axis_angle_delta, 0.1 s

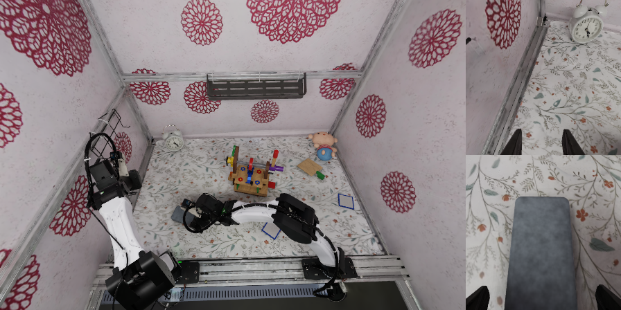R 216 237 53, 23 67 -70, 95 -32 1, 87. L 299 460 262, 74 20 -64, 26 -97 0, 34. Camera -133 65 891, 64 -1 -77, -3 -100 -1

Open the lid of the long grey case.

right position: -0.1 -0.2 -1.5; rotation: -0.87 0.08 -0.49 0.3; gripper: 8.8
left position: 0.0 0.0 0.0; rotation: 0.46 -0.27 0.85 0.1; gripper: 3.4
